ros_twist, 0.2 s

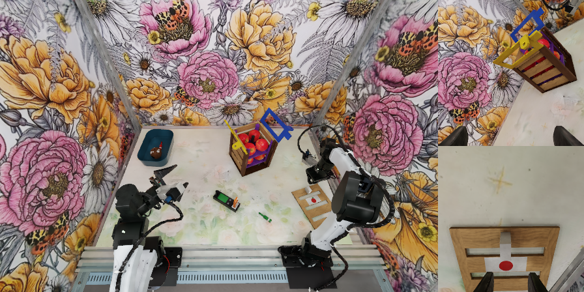R 307 -402 87, 2 -4 -100, 30 -95 4, 32. L 209 198 295, 73 -69 -4, -48 -46 -75, 77. Camera -138 63 879, 64 -1 -77, 0 -100 1

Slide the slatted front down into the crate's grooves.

right_twist: {linear: {x: 0.004, y: 0.002, z: 0.005}, angular: {x: -0.01, y: -0.02, z: 0.00}}
right_gripper: {position: 0.032}
left_twist: {linear: {x: 0.000, y: 0.000, z: 0.000}, angular: {x: 0.00, y: 0.00, z: 0.00}}
left_gripper: {position: 0.077}
